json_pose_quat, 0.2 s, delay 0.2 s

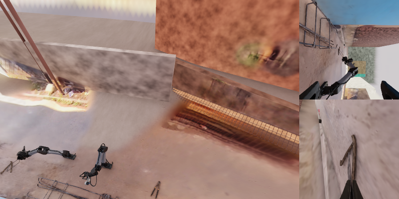R 234 -970 130, 28 -82 -49, -34 39 -85, 5. L 274 161 260, 47 -88 -2, 2 -1 100, 92. Camera 646 1150 2292, -68 -16 -71, -22 98 0
{"right": {"position": [0.234, -0.970, 0.130], "rotation": [0.032, -0.226, 0.834, -0.502], "gripper": 0.005}, "left": {"position": [0.274, 0.161, 0.260], "rotation": [0.682, 0.690, 0.180, 0.165], "gripper": 0.092}}

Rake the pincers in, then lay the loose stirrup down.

{"right": {"position": [0.224, -0.952, 0.124], "rotation": [0.020, -0.231, 0.849, -0.475], "gripper": 0.000}, "left": {"rotation": [0.681, 0.690, 0.180, 0.166], "gripper": 0.093}}
